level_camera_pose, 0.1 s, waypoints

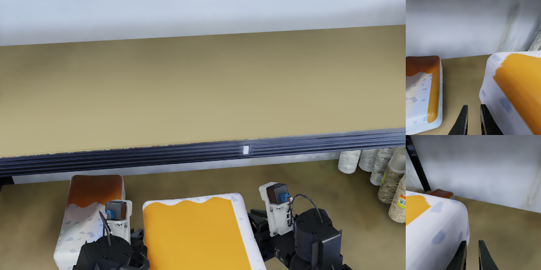R 92 662 601, -52 16 84, 85 6 52, 16. L -133 666 559, 21 27 94, 98 -10 -19, 17. Camera 868, 0 61 80, 100 1 0
R523666400448516584585506552016 L467666390521527594598490481017

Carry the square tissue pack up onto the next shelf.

R518655392439509579579507561015 L469658383530524592595481475014
